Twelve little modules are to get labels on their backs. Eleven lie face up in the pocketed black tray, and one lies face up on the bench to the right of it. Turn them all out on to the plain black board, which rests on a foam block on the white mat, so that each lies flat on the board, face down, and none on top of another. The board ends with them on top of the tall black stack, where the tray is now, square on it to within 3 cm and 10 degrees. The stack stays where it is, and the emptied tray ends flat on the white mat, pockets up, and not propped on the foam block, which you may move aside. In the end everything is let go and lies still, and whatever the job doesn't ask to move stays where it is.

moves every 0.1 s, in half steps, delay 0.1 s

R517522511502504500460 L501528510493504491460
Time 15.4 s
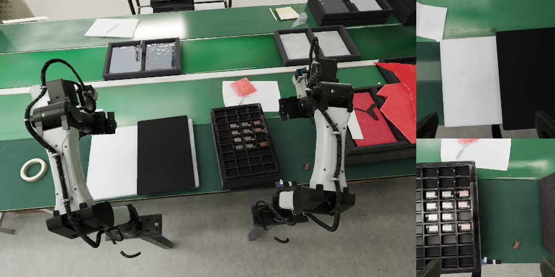C561 R568665366499588547599497510094 L406666354495589546600502506094

R534544524506510500460 L501556520487510483460
R542552531508512501462 L502570526484512477460
R548542535516512499482 L506578530484514471469
R547532539524510500491 L510572531488518467479
R544528535526508500500 L512564525492516467494
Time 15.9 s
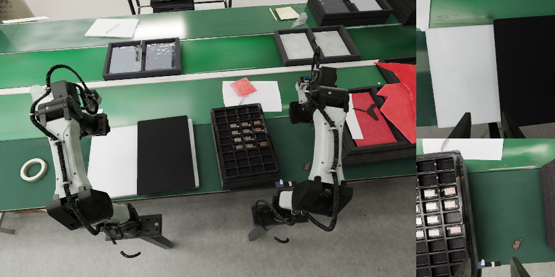C561 R575678368501591542600498501038 L405678357505593535600493504028

R544532531526506500500 L513564523494516464500
R544532531528506498500 L515566519495516460500
R542528527526506498500 L517560517495514462500
R542530525526506496500 L517562513497514460500
R545532521528506496500 L519562511497512458500
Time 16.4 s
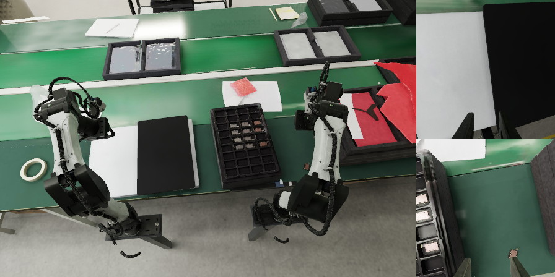C561 R584692370505589545600498492038 L404692360524593526597475500025

R543530517526506496500 L518556507499510458500
R543530513526506496500 L520554505499508456500
R543532513528506494500 L522552501501506454500
R540530509526504494500 L524546500501504454500
R538530503527506492500 L524544498503502452500
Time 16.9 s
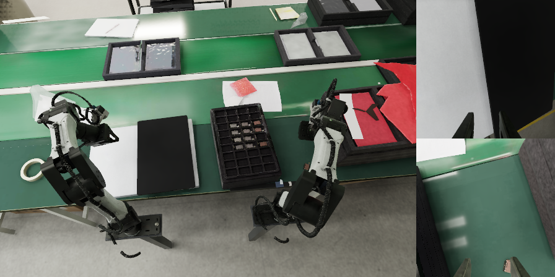C561 R592706367509587549598499483038 L403705361543587522590456499025

R538530503527506490500 L526542498503500450500
R536526500527506490500 L526536498505500454500
R534528494527506490500 L528532496505496452500
R535530492527506490500 L532530496507494450500
R531526490525504488500 L530524494507492452500
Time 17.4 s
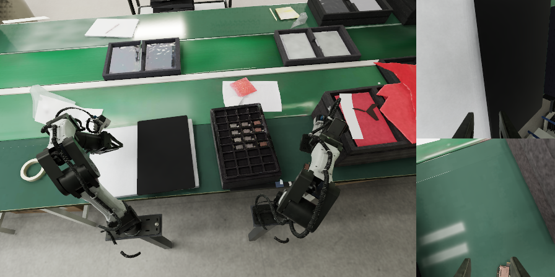C561 R598720361515584552597499474038 L404716360561576522578437500025

R529526488525504488500 L532524494507490452500
R525524488525504486500 L532518496509488453500
R523522487525504486500 L532512496509486455500
R520502501523500487500 L526502500509488462500
R518492505523500486500 L526496502508488466500
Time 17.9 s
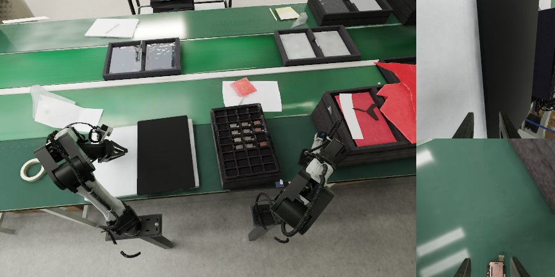C561 R601733353520582553594499466038 L408724358574562527564423502025

R516490507521500485500 L524492502508488468500
R510498499519500489500 L526494498504488468500
R510496499517500491500 L522494497502488470500
R512490503517498489500 L520492499502490472500
R510488507517498489500 L518490499502490474500
